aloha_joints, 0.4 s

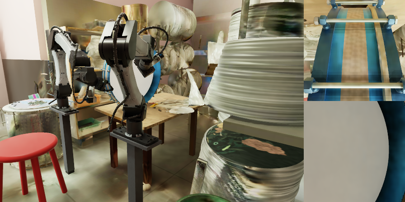R joints 27 55 40 -9 -22 49, 265 -103 257, 59 73 -36, 22 -57 -79, 57. L joints -92 88 54 -54 -63 97, 143 51 160, 89 -4 -45, 8 99 7, 71. Camera -487 -828 325, 73 64 -22, 66 -75 0
[-1.601, 1.543, 0.948, -0.940, -1.106, 1.689, 0.76, 0.475, 0.955, 0.704, -0.151, -0.383, 0.860, 0.61]

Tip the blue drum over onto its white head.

[-1.601, 1.543, 0.948, -0.940, -1.106, 1.689, 0.32, 0.646, 0.719, 0.421, 0.302, -0.381, 0.930, 0.62]
